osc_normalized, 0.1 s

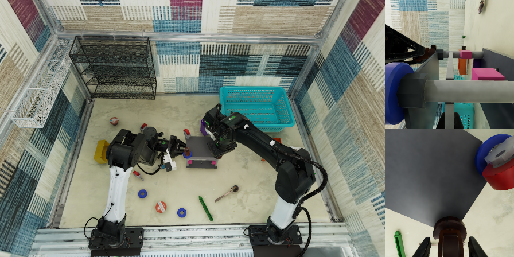R 297 -97 142, 13 5 -99, 42 -91 1, 40. L 346 24 81, -18 -98 0, 1 0 -100, 6. Camera -168 33 982, 57 -3 -82, -2 -100 1

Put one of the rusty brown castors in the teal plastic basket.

[-0.004, -0.001, 0.008, 0.008, -0.004, -0.003, 1.00, 0.000, 0.000, 0.000, 0.000, 0.000, 0.000, 1.00]
